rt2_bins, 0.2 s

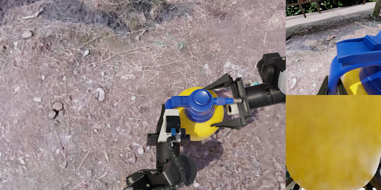R 313 -66 176, -19 97 -16, -98 -18 7, 93. L 305 47 193, 97 2 -23, -1 -99 -14, 14. Camera 190 27 929, 20 11 -97, 0 -99 -11

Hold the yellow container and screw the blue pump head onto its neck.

0 128 128 128 127 128 127 1 133 127 127 126 128 112 255
